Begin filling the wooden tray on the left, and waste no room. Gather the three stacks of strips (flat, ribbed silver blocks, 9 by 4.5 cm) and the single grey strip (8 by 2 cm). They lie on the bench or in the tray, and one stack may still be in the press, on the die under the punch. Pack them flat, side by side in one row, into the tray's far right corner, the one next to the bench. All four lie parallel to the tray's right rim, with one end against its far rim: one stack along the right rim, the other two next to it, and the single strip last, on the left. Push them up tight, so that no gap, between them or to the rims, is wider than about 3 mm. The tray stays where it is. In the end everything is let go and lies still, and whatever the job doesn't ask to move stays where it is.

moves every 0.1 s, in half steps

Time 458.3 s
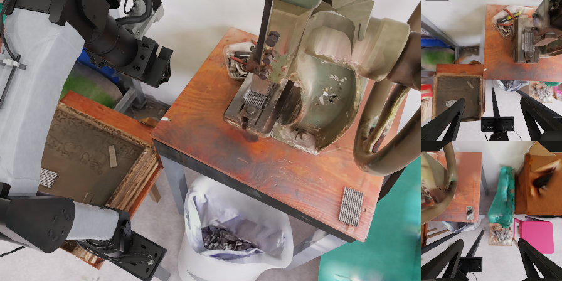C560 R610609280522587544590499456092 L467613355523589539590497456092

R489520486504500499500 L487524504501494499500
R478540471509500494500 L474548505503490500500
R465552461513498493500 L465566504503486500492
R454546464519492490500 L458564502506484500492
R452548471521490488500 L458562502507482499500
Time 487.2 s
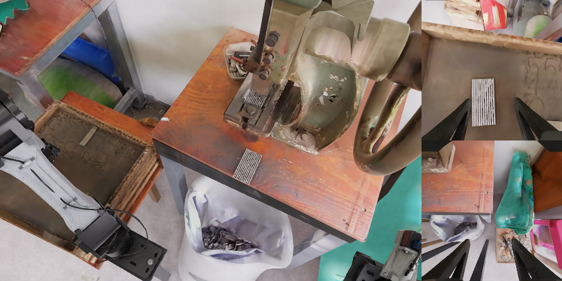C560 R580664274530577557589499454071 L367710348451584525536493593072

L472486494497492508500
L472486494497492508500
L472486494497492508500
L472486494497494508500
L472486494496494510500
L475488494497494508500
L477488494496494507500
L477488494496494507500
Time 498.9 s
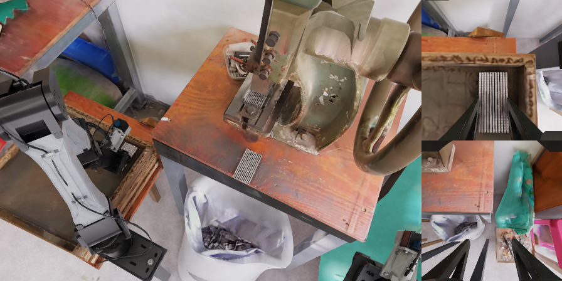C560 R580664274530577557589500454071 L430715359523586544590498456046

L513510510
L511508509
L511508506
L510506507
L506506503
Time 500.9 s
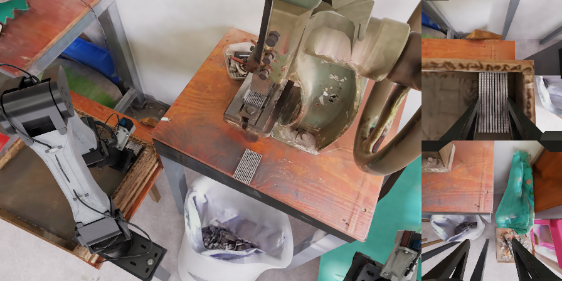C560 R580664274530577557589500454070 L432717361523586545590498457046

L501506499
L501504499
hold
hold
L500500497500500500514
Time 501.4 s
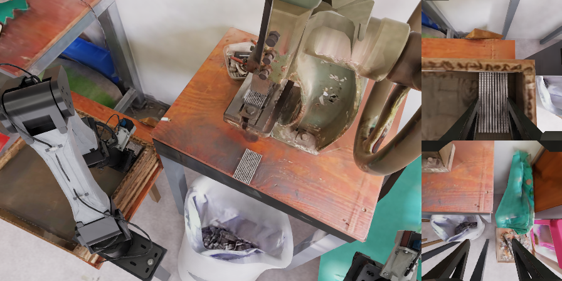C560 R580664274530577557589500454070 L433718361523586545590498457047

L500500497500500500512
L496488507503500503508
L494476514507500504500
L496462513507500504500
L494450511506500503500
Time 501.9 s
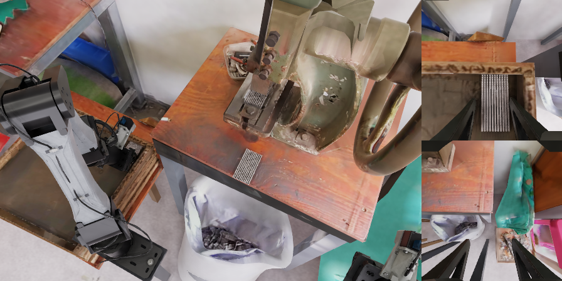C560 R580664274530577557589500454070 L432715362522586546590500457057

L507434496500500500500
L520426480497500497500
L549414470503500497500
L577414456504500496500
L594416445504498493505
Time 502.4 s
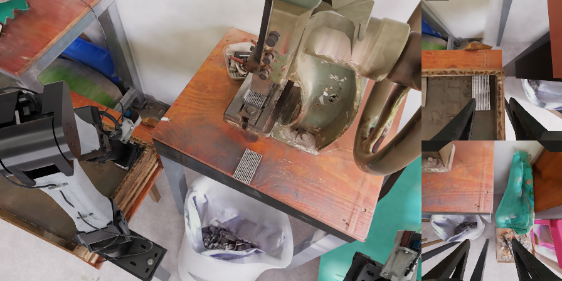C560 R580664274530577557589500454070 L442699357526585546589498454058

L594420445504494493505
L591422445504490493505
L591426445504488493500
L577442453503486494500
L563458464503482494500
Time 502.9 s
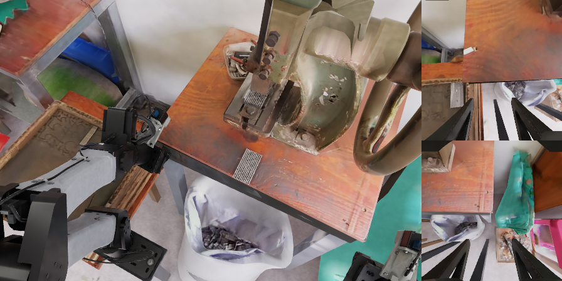C560 R580664274530577557589500454070 L465682347533581549586497449063

L551470467499480496500
L529484475496482499500
L531484483499482499500
L545476489503484497500
L561466491506486497500
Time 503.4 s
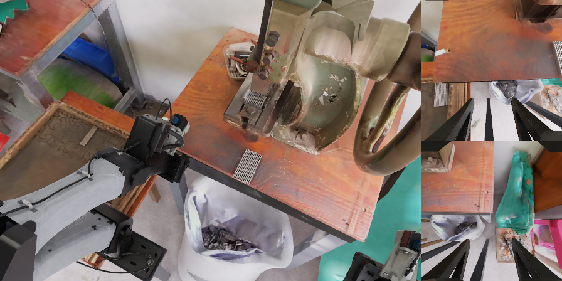C560 R580664274530577557589500454070 L478679339534581547586494449063

L541466502509484497500
L541470508509482497507
L549478505507482499507
L569476505507486496500
L548474512509484494500
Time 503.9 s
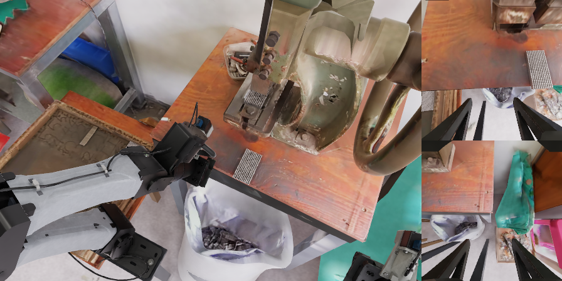C560 R580664274530577557589500454070 L492676337534580549586493450070

L549478513510484496500
L559482512510486496500
L576482512510488496500
L552482513510488496500
L552482513509488494500
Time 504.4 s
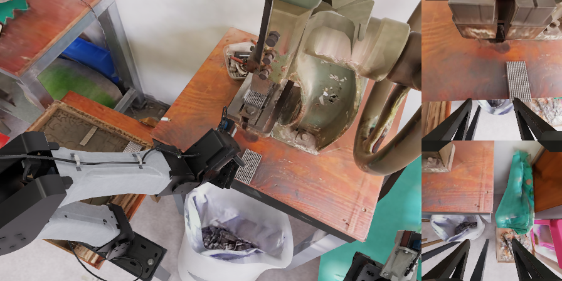C560 R580664274530577557589500454070 L505676336535579551587493452070

L555484514509488494500
L559484512509490494500
L551484512510490496500
L535484513509492497500
L530484513509492497505
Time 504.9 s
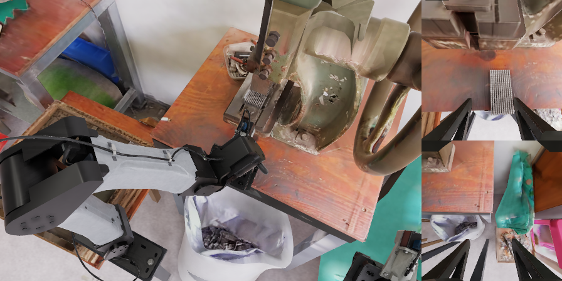C560 R580664274530577557589500454070 L516676335535577553588492453071

L524484513509492497505
L522484512509494497500
L520486512507494499500
L518486513507494499500
L520486512507494499500
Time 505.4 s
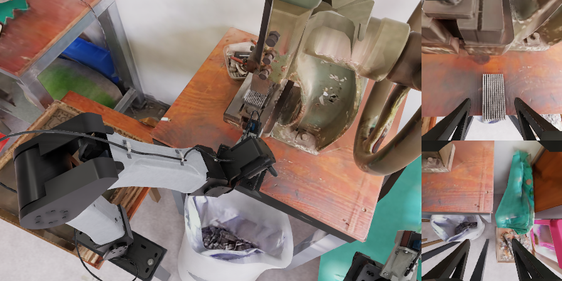C560 R580664274530577557589500454070 L521675335535576554588492454074

L517486512507496499500
L514486512507496499500
L508486511507496499500
L505486511507496499500
L503486511506496497500
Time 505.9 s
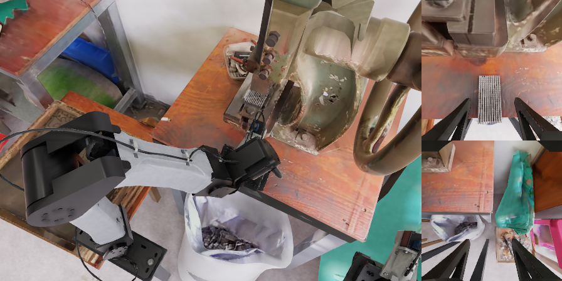C560 R580664274530577557589500454070 L523675335536576554588492454074

L503486511506496497500
L501488513506496500500
L500488511506496500500
L500488511506496500500
L500488511506496500500
L500488511506496500500
L500488511506496500500
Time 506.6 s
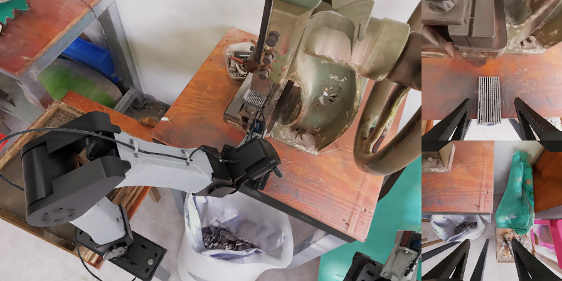C560 R580664274530577557589500454070 L523675336536575555588492454074

L501490510
L498494507
L499498504
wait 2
L500504503
L500510503
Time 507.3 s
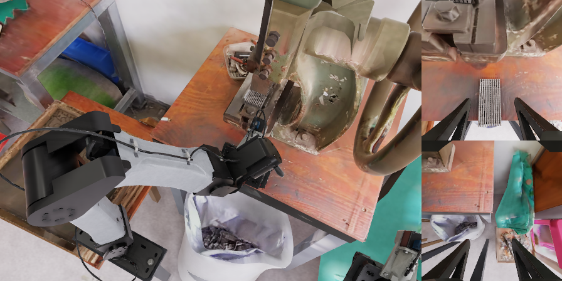C560 R580664274530577557589500454070 L523674337535574557589492455074

L503514503500500503500
L503518503
L500518503500500506500
L499516501
L497514500500500506500
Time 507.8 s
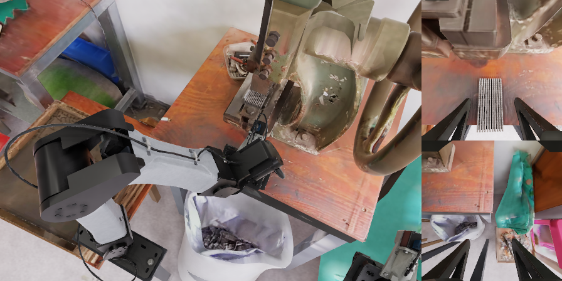C560 R580664274530577557589500454070 L523678337533576556589495455074

L497514500499502504500
L496516499499502504500
L496514499497502506500
L494518497498502507500
L494520497498502507500
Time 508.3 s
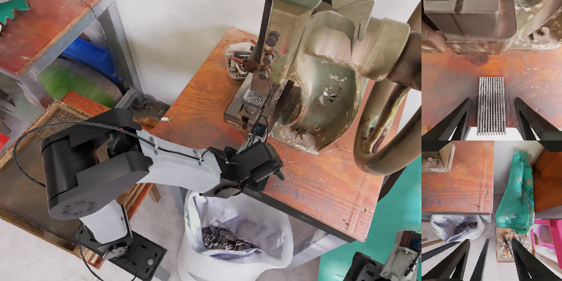C560 R580664274530577557589500454070 L523680337531577556589497455074

L494518497498502507500
L494518497497502506500
L494518497498502507500
L494518497498502507500
L494518497498502507500
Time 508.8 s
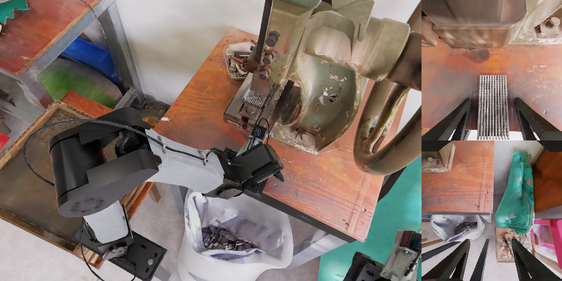C560 R580664274530577557589500454070 L522683337528578556590499456074

L492524494496502507500
L500500500500500500500
L500500500
hold
hold
L499502499500500500462
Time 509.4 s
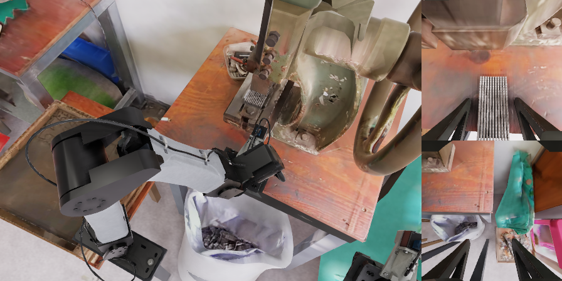C560 R580664274530577557589500454070 L522683337528578556590500456064

L499502499500500500462
L499502499500500500482
L499502499500500500491
L499502499500500500491
L499502499500500500491
hold
hold
hold
hold
hold
hold
hold
L497502500
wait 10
L499482499501500499490
L501464499501500496490
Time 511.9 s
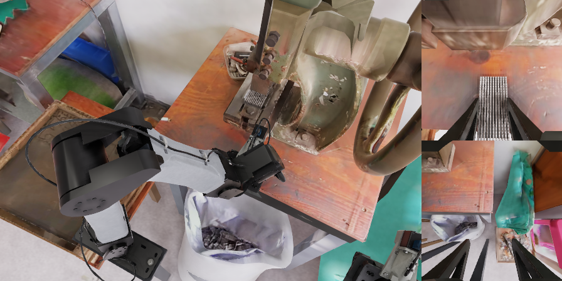C560 R580664274530577557589500454070 L522683337528578556590500456046

L485444496500500497490
L472426494500500497490
L459426509502500493490
L447440523503502492490
L429462530
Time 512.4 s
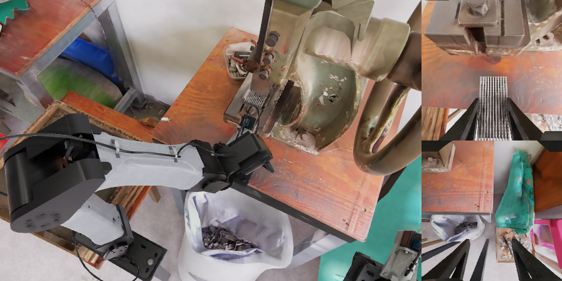C560 R580664274530577557589500454070 L513673338527578557591500458046

L446478519
L449478516499508499490
L443476519499508499490
L427472526499506499490
L453476518500508497490
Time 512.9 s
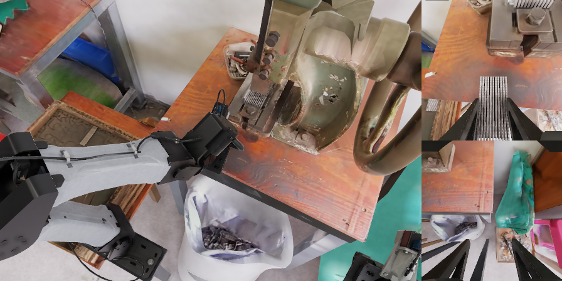C560 R580664274530577557589500454070 L498669344525578558592500460046

L455478516500510497490
L446480516499512499490
L432476522499510499490
L457476514500512497490
L459478512500514497490
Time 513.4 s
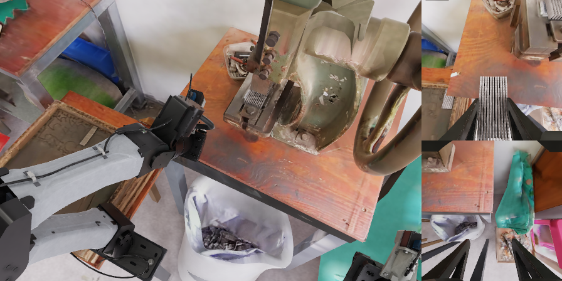C560 R580664274530577557589500454070 L486666349524578558592500461046

L450480515499514499490
L435474522500512497490
L460476514501516496490
L464474515503518494490
L459470518503518494490
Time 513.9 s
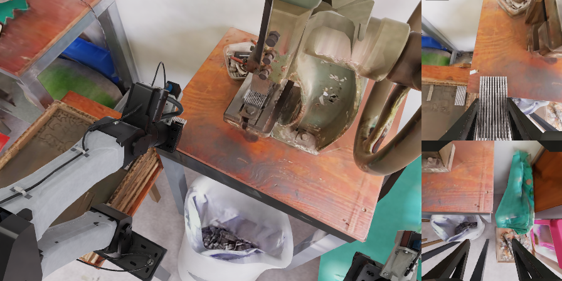C560 R580664274530577557589500454070 L471665353522580555592501462046

L443464527506514494490
L469460525507516493490
L470458529511518492490
L460466531510518493490
L442474535509516494490
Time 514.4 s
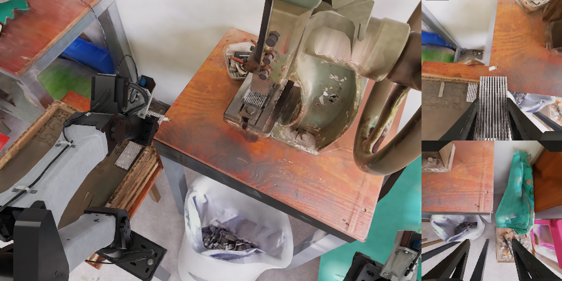C560 R580664274530577557589500454070 L457665357522581554593500463046

L466472528510518493490
L468480528511518495490
L461490526513516493490
L444500532511514495490
L464492526513514496490
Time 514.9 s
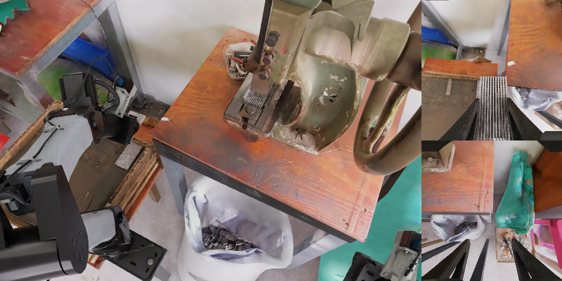C560 R580664274530577557589500454070 L444670359523582552593498463046

L470500524514516495490
L466508525517516495490
L454530519513512496490
L474522511509514494490
L479532501506514494490
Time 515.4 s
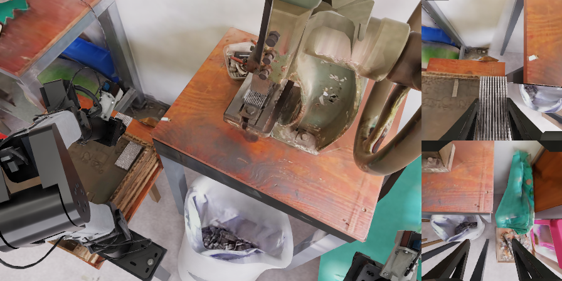C560 R580664274530577557589500454070 L434677362523581554592500461046

L475540502509512494490
L465554501509510494490
L482540498506510492490
L482536498507512493490
L474538505510510493490
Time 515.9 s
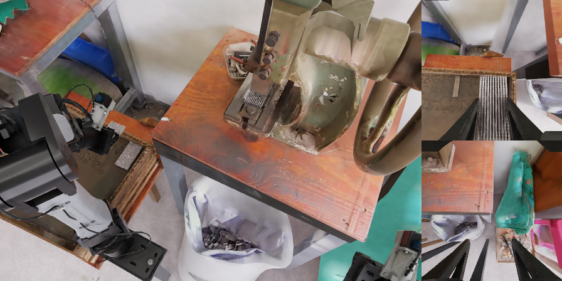C560 R580664274530577557589500454070 L426688362524581554592500460046

L465552504509510494490
L479536501507510493490
L476532507510510493490
L466532516516510496490
L459542518513508496490
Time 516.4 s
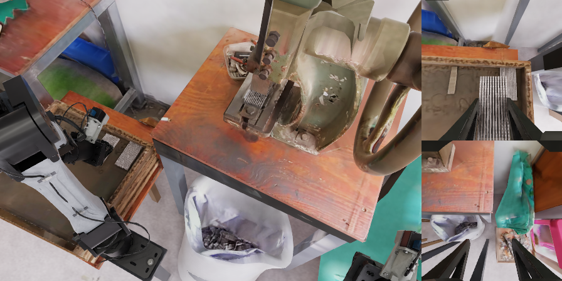C560 R580664274530577557589500454070 L419702359525582552592497460046

L469524519514508497490
L477518528516508499490
L483516534516508499490
L487520532513506496490
L490512527511506495490
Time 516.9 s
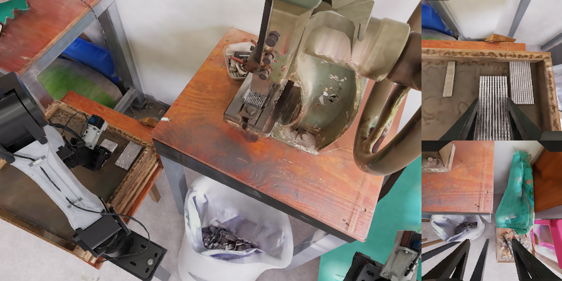C560 R580664274530577557589500454070 L415711360526582552591498458046

L495502530513504496490
L500496534516504496490
L505496531513504496490
L510498527510504493490
L512498530510504493490
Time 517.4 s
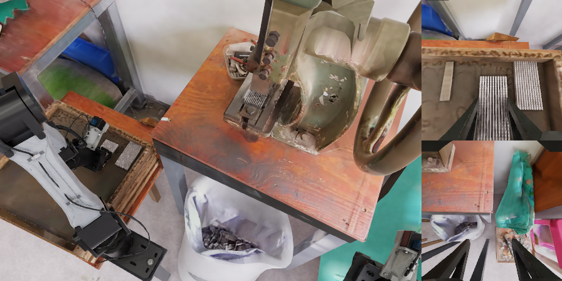C560 R580664274530577557589500454070 L415714362525581553591500458046

L511498531510504493490
L509496530510502493490
L507492527510502493490
L504488524509502494490
L504488521509502494490
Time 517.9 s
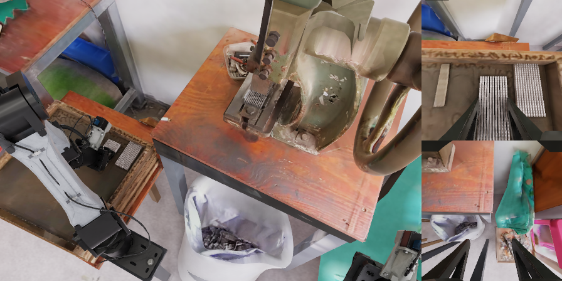C560 R580664274530577557589500454070 L416715363525581553591499458046

L503486523509502494490
L503488523509504494490
L503488523509504494490
L501488521510504496490
L503486520509504494490
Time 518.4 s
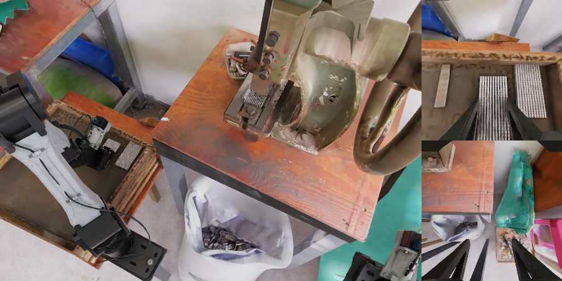C560 R580664274530577557589500454070 L416715363525580554591499458046

L504488518509504494490
L503488520509504494490
L503486520509504494490
L503486520509504494490
L503486520509504494490
L503486520509504494490
L503486520509504494490
L505488517509504494490
L508492509506502494490
L507496504
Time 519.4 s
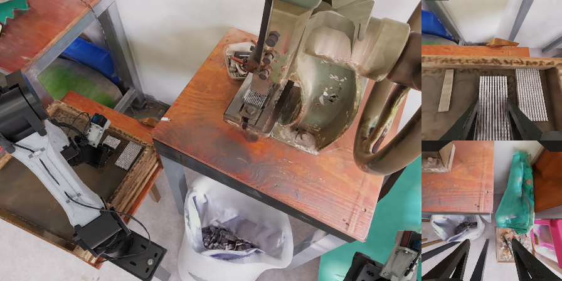C560 R580664274530577557589500454070 L416714366527578556590499457045

L504498504
L503498503
L503498503
L503498503
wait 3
L511506506
L515512507
L518514505
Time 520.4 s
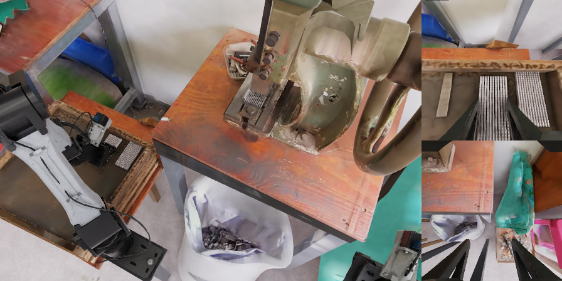C560 R580664274530577557589500454070 L417715367528577557590500457045

L520514500
L517512500
L518514496
L518514493
L520512492
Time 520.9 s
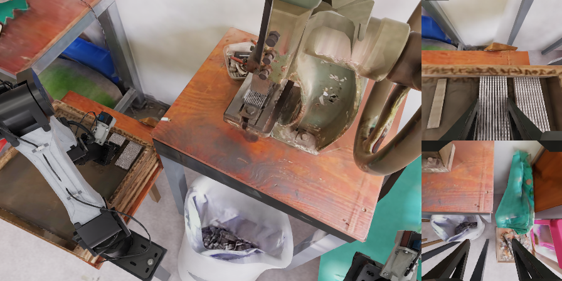C560 R580664274530577557589500454070 L420716369528577558590500457045

L517510489
L514508489
L511508489
L510506490
L510506490
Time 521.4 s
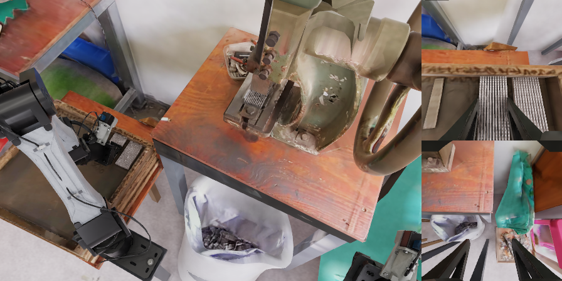C560 R580664274530577557589500454070 L420716369528577557590499457045

L510506490
L509506489
L509506489
L510506490
L510506490
L509506489
L509506489
L510506490
L510506490
L510506490
L507506490
L509506489
L507506490
L506504492
L504504493
L504504493
L504504493
L504504493
L504504493
